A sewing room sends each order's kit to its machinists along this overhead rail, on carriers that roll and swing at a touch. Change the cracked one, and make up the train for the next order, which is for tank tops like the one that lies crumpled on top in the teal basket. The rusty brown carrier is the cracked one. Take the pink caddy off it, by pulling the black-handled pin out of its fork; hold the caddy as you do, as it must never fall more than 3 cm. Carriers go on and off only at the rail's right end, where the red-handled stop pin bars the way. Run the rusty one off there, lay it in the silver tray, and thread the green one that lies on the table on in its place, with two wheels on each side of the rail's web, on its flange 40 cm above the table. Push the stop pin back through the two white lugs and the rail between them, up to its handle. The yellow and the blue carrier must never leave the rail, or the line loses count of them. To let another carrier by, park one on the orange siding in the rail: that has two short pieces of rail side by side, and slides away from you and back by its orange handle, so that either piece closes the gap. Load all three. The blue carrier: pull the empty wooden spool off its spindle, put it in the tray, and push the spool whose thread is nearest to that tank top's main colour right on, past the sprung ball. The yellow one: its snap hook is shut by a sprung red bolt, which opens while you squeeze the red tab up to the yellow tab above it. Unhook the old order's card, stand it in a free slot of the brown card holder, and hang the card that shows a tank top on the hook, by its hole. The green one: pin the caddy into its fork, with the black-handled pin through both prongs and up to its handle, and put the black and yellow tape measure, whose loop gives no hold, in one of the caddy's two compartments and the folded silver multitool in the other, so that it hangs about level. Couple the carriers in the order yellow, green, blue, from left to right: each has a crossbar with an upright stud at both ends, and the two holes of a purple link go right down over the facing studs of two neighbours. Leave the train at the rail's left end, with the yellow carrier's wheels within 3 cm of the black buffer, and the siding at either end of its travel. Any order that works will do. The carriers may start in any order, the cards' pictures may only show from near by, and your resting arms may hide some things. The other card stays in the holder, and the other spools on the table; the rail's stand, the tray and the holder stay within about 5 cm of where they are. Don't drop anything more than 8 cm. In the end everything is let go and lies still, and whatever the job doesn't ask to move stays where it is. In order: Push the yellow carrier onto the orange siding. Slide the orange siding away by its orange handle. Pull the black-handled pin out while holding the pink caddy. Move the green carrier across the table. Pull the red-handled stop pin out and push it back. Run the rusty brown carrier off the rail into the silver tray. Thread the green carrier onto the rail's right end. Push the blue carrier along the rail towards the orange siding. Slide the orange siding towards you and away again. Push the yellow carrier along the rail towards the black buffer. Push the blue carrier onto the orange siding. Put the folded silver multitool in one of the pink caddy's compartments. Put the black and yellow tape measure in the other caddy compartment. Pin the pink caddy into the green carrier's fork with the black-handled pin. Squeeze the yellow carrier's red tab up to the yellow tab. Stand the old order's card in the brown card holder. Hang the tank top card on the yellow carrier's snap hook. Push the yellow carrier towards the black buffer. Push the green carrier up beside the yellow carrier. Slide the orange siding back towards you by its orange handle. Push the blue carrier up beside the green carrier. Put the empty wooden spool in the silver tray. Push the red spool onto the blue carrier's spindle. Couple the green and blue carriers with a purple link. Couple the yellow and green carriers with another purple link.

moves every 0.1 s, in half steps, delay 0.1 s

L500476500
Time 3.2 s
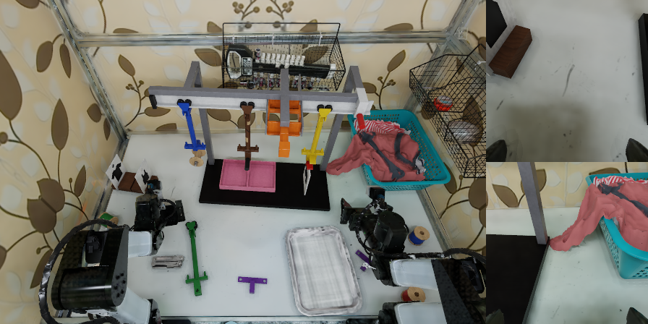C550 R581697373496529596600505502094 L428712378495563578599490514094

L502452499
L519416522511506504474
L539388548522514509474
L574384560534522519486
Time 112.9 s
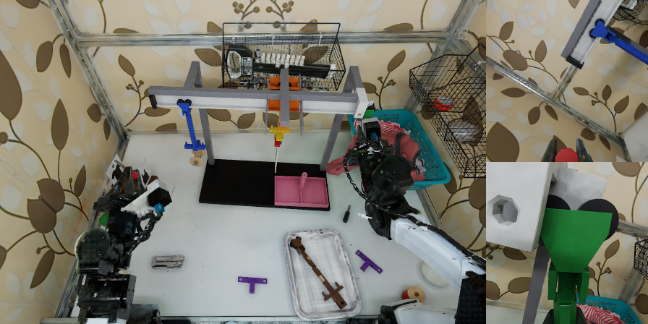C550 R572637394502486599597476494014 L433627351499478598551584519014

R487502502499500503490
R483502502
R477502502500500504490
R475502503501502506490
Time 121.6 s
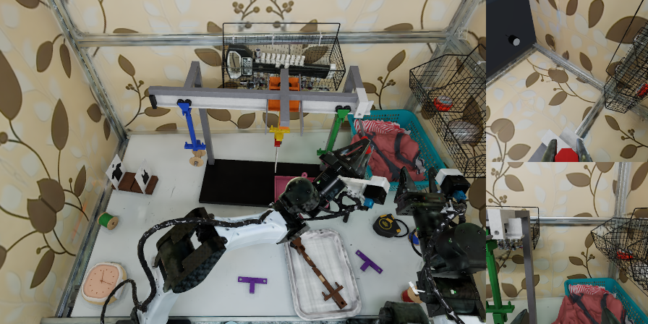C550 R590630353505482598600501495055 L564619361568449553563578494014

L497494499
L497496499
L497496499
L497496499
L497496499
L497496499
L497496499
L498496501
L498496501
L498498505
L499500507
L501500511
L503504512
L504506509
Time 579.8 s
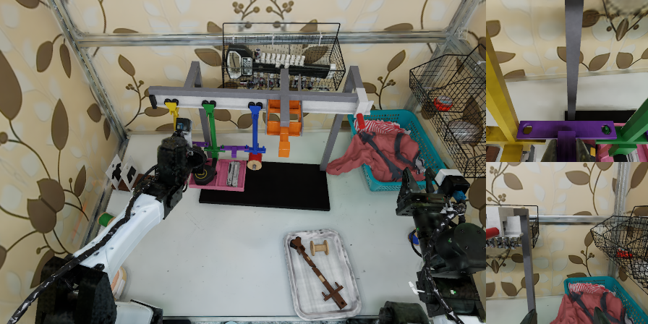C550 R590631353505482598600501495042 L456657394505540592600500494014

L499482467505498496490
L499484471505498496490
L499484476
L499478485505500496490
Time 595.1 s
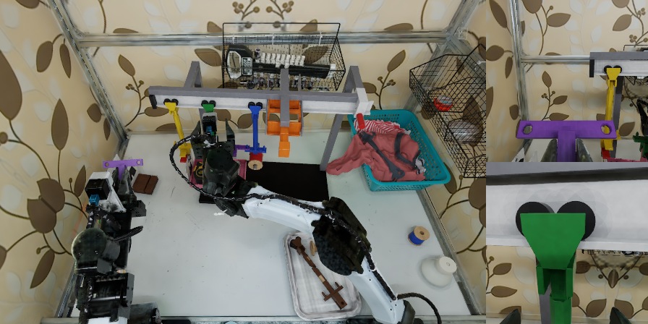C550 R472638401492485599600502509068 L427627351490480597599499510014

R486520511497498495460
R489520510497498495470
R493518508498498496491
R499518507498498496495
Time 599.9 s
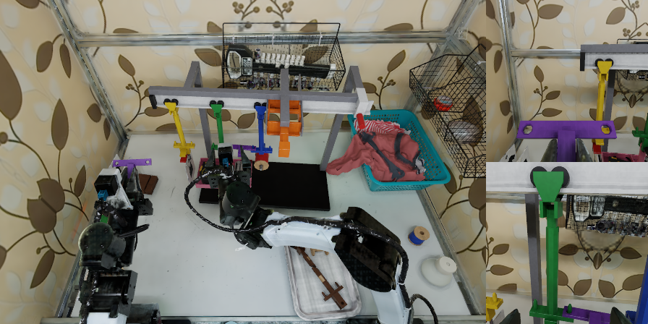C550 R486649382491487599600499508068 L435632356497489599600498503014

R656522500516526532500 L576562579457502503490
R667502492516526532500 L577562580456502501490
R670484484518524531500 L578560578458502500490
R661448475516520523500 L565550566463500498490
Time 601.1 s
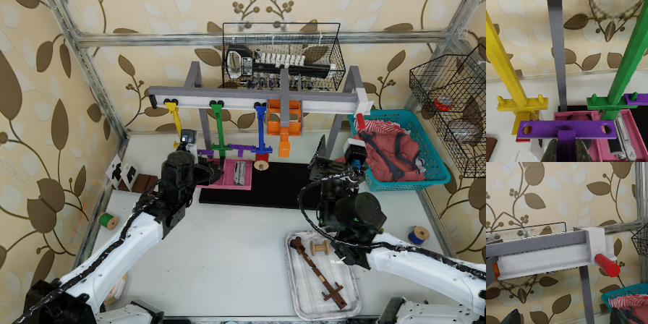C550 R552621367517475595598513486068 L461656386506537593600501493014

R566468472480488463500 L505476520507500497490
R582494476484488472500 L505480511507500497490
R591518482486488480500 L504484505506500495490
R591558487488486488500 L504484503507500497490
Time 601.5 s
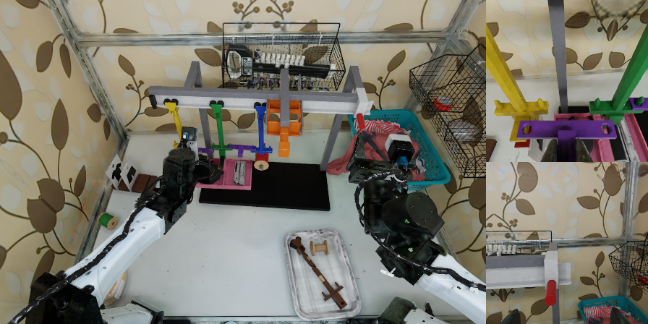C550 R571612360516474595599503484068 L461656388505537593600501494014

R583594493484480494500 L502484504507500497490
R561606493484476499500 L502484504507500497490
R541598489483472502500 L504486503505500497490
R510572488485468505500 L504488503
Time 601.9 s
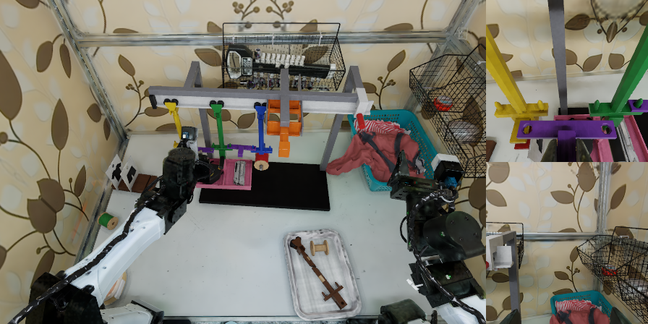C550 R589622355518476595598500481068 L461656388505536593600501494014

R494550487487470506500 L502488504
R481532498489474505500 L503488501
R478524506491480504500 L501490502
R485520510493486503500 L501494502
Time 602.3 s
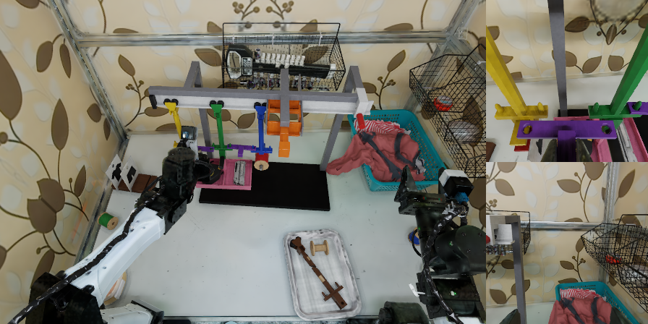C550 R591629352508479597600500491068 L461655388506535593600500494014

R491514509495492504500 L502496499
R497512508495496504500
R499508507495498504500
R501506506
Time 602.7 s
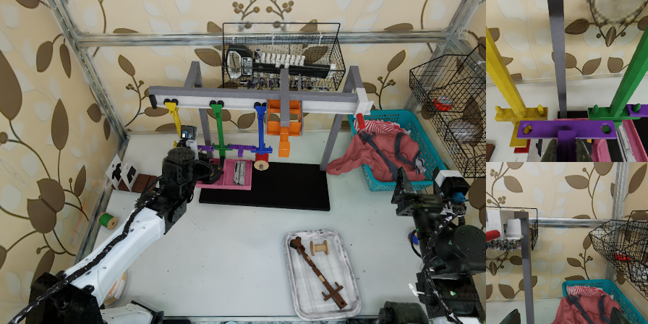C550 R590630352505481598600500495068 L461654388506535594600500494014

R503504505
R502502504
hold
R499494498
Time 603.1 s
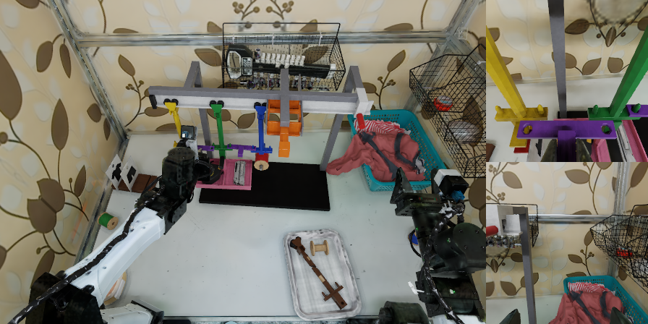C550 R590631353505483598600501495068 L461654388506535594600500494014

R499494498
R501494497
R501494497
R499494498
R499494498
R499494498
R499494498
R499494498
R502496499
R502498499
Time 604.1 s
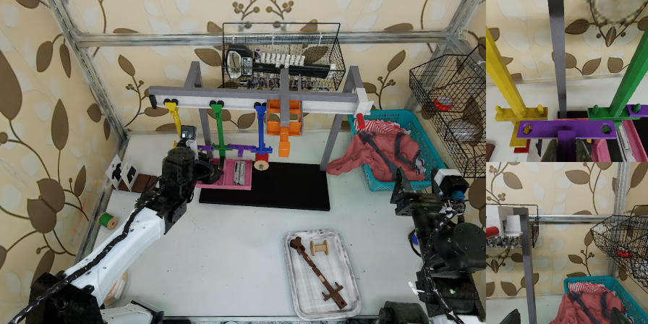C550 R590631353505483598600501495068 L461654388506535594600500494014

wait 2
L499498503
L499498507
L501500515
L504500522500504500490
L505500533
L508500543
L510498544500506500490
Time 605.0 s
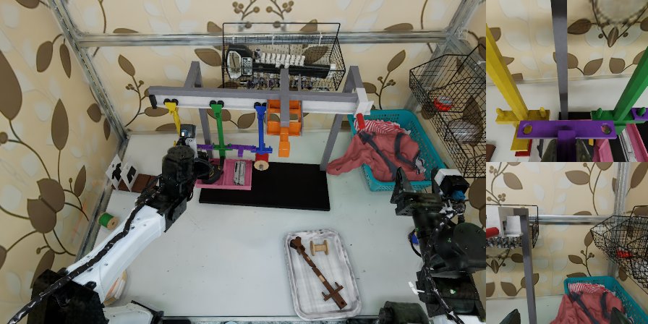C550 R590631353505483598600501495068 L461655391505535594600500495014

L511496541502508499490
L510496531502508499490
L510496522502506499490
L512498516502506499490
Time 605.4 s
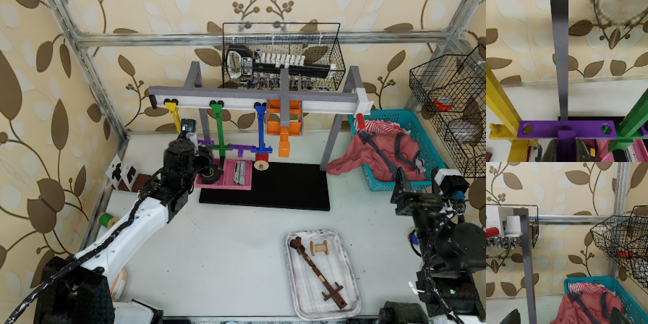C550 R590631353505483598600501495068 L461655394506535593600499494014

L511496514503506501490
L510498515
L509498514
L509500514
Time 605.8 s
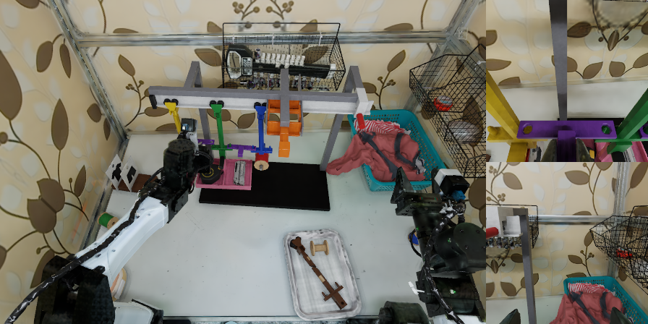C550 R590631353505483598600501495068 L461655395506534594600499494014

L507500510
L505498506
L502496504
hold
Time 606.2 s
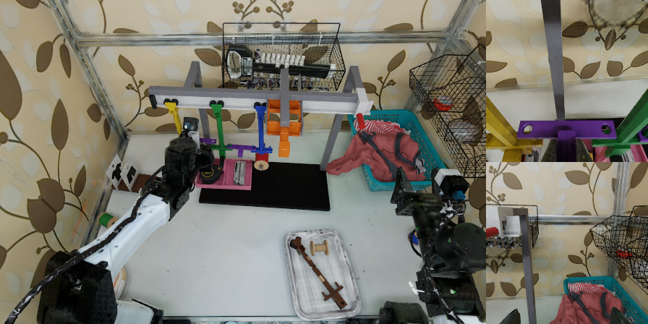C550 R590631353505483598600501495068 L462655396508534594600499491014

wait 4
L499510498497500499490
L498518496496500500490
L498524496
L497530495
L499536494
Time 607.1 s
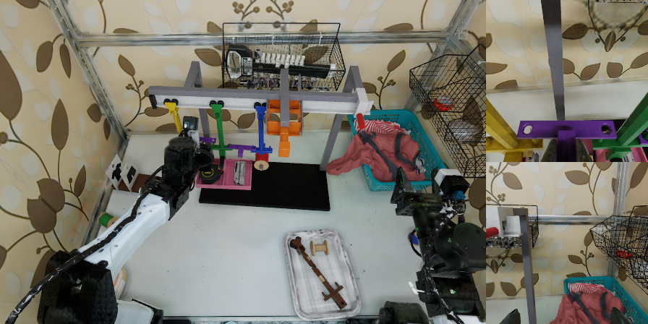C550 R590631353505483598600501495068 L462654397508534594600499491014

L499544494
L499550494494500501490
L499550494495500503490
L498544492
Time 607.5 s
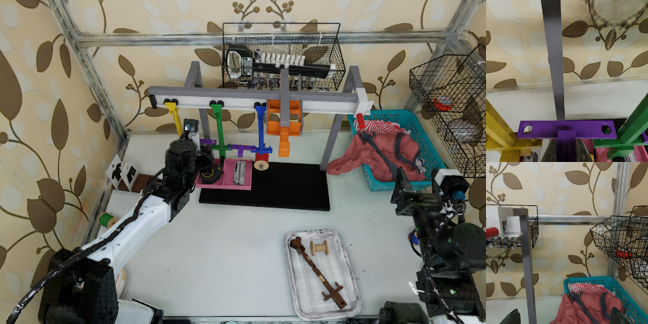C550 R590631353505482598600501495068 L462658397508534594600499491014

L498538492
L500524496
L501512497498500501490
L499510498
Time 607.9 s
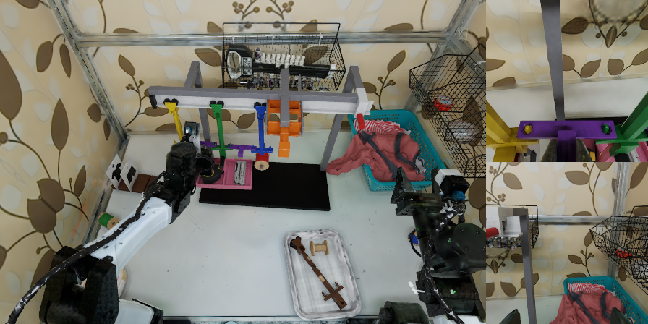C550 R590631353505482598600501495068 L462659397508534594600499491014

L501510497
L500510496
L501510497
L500510496
L500510496
L500510496
L498510496
L498510496
L500510496
L499508498
L499504498
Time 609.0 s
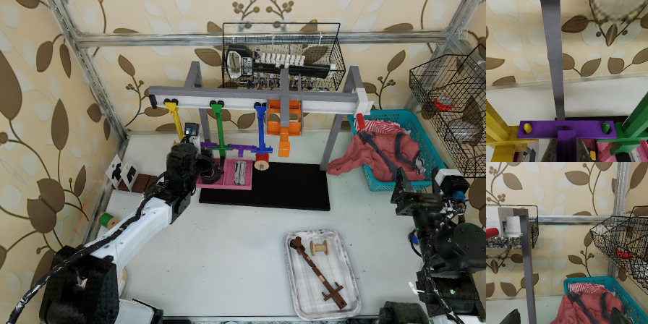C550 R590631353505482598600501495068 L462660396508534594600499491014

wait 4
L497502499
L496500500
L491500500
L489500501
L485500501
L484500499
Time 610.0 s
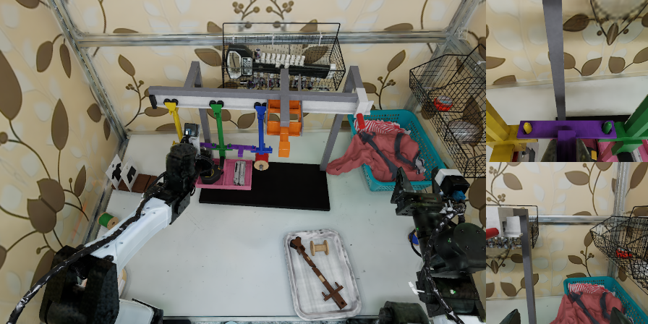C550 R590631353505482598600501495068 L461661397508534594600500491014

L484500499
L486500498
L486500498
L489500496
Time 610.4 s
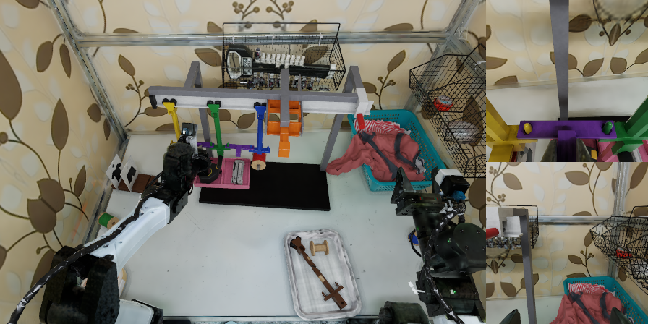C550 R590631353505482598600501495068 L460661397508534594600499491014

L491500495
L493498495
L493500495
L493498495
L493500495
L493500495
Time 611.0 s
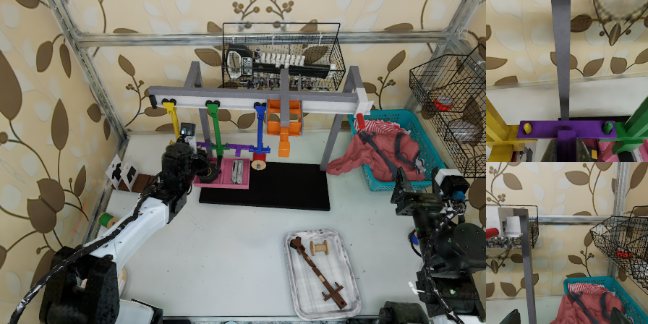C550 R590631353505482598600501495068 L459661397509534594600499491014

L494500496
L496500497
hold
hold
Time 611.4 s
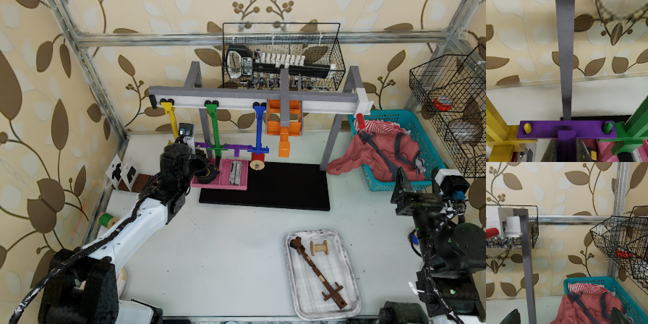C550 R590631353505482598600501495068 L458660397508534594600500491014

hold
hold
hold
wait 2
L502500499500500500523
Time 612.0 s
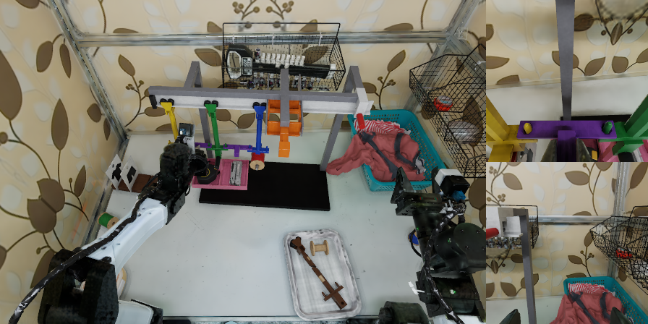C550 R590631353505482598600501495068 L458661397508535593600500491014

L502500499500500500523
L502500499500500500519
L501498502
hold
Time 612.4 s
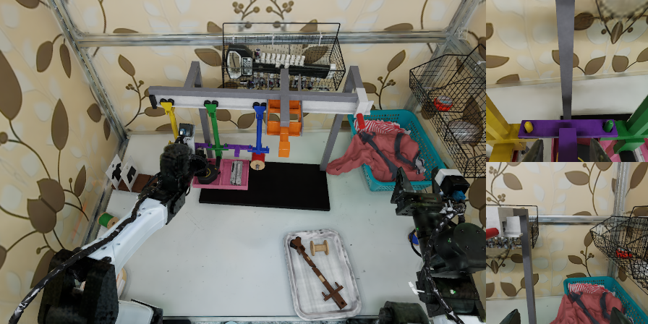C550 R590631353505482598600501495068 L458661397508535593600500491035

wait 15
L504500494
L505502488498500501500
L500498482
L494496474497496499500
L493494463
L492498455
L492506442493498499500
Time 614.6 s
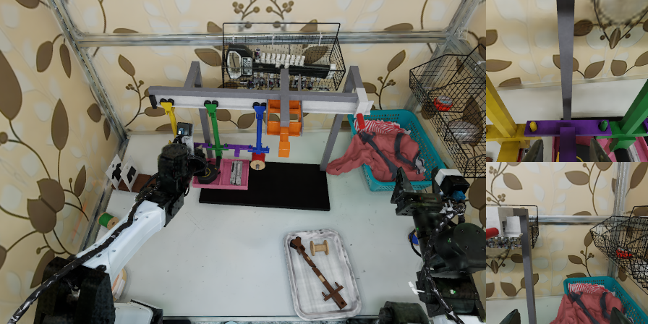C550 R590631353505482598600501495068 L458656393508532594600499492035

L489510432489498501500
L497510411494498501500
L503506396500498500500
L517526389506498499500
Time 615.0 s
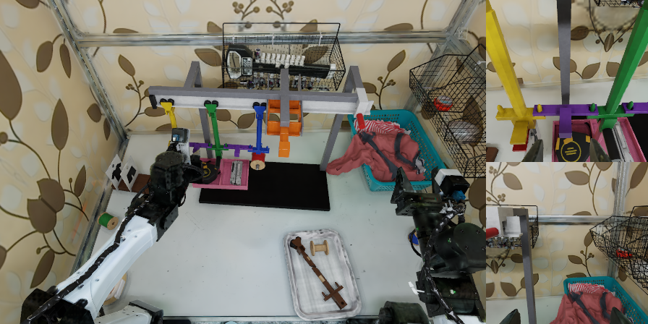C550 R590631353505482598600501495068 L459651381510529595600499490035

L524538393513494498500
L524548408515490499500
L518540422519486498500
L503518447520484495500
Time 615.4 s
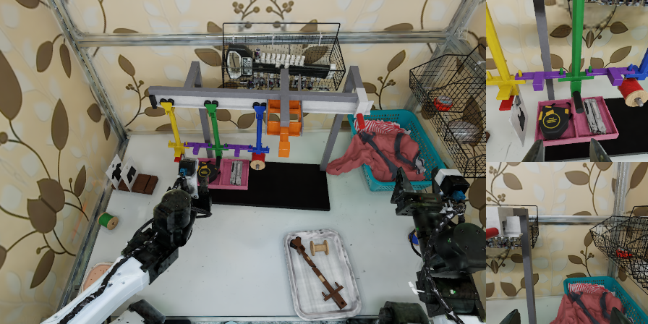C550 R590631353505482598600501495068 L467657364514522597599500486035

L494506465517482494500
L486498485513484494500
L484502494507486497500
L486508498504490498500
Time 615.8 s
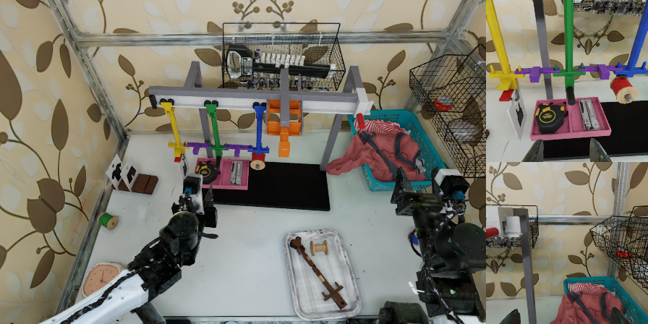C550 R590631353505482598600501495068 L467656360509514599600499491035

L489514496500494500500
L492518497
L494520496
L496516497
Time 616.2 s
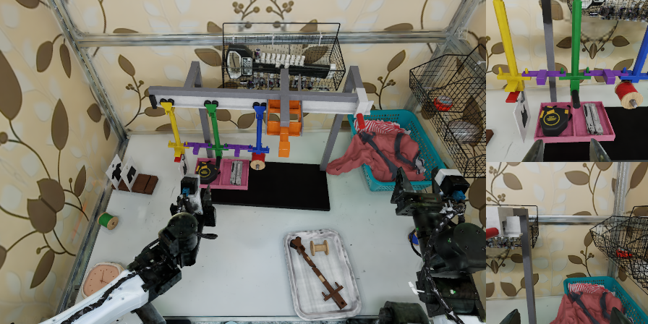C550 R590631353505482598600501495068 L466656360507513599600499493035

L499510498
hold
hold
hold
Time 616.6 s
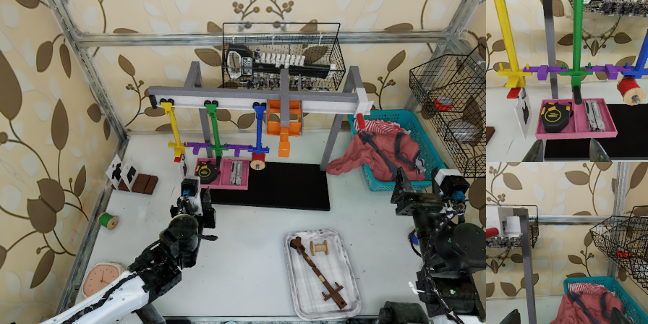C550 R590631353505482598600501495068 L466657359507514599600499494036

hold
hold
hold
hold
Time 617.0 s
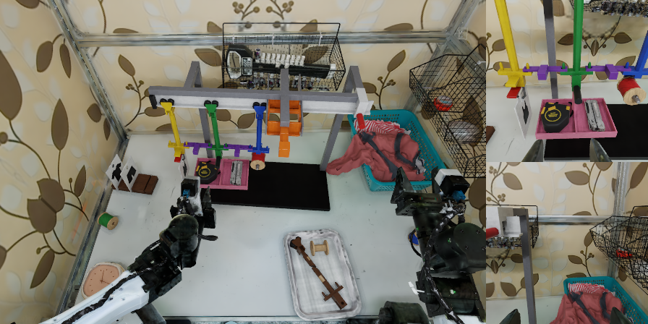C550 R590631353505482598600501495068 L466657359507514599600499494036

hold
hold
hold
hold
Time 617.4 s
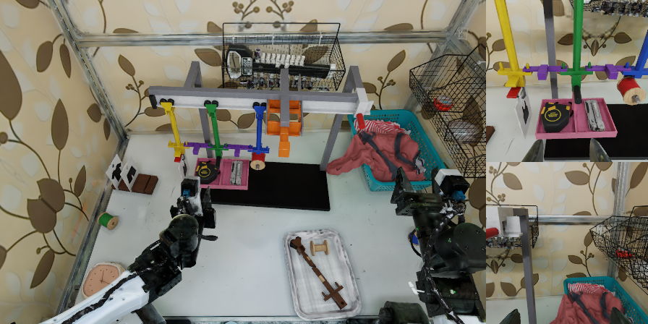C550 R590631353505482598600501495068 L466657359507514599600499494036

hold
hold
hold
hold
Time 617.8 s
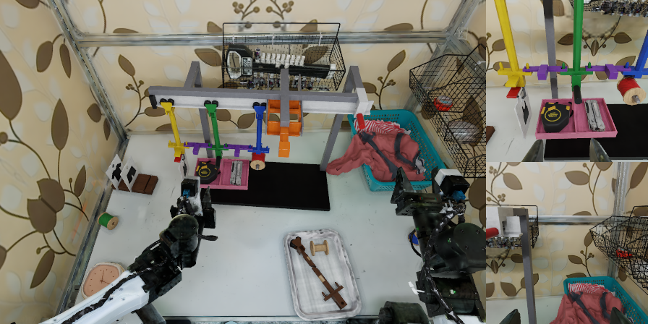C550 R590631353505482598600501495068 L466657359507514599600499494036

done
